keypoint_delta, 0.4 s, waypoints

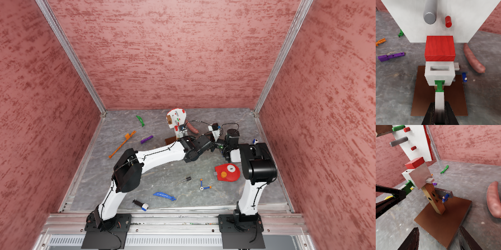R 79 757 522, -89 17 42, 45 34 82, 43. L -30 735 495, -29 55 78, 94 1 35, 9. Camera 889, 0 77 64, 100 0 0

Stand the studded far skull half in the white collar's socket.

R500500500502502504498498496 L494501512492500497510500503
